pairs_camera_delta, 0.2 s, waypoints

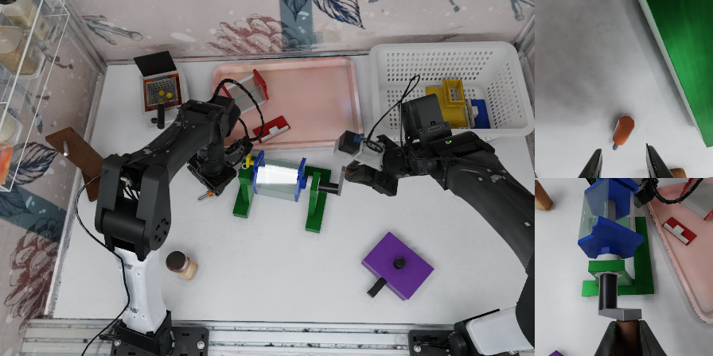R 171 -11 803, -62 15 77, 23 -90 37, 19. L -131 21 951, -9 55 83, 70 63 -34, 37. Camera 905, -8 -40 -91

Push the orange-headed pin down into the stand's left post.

R: position x=-4 y=+0 z=-2 rotation rx=+0.0 ry=-1.1 rz=-0.1 grip=-10 | L: position x=+2 y=+3 z=+14 rotation rx=+0.5 ry=+0.1 rz=-0.4 grip=-1
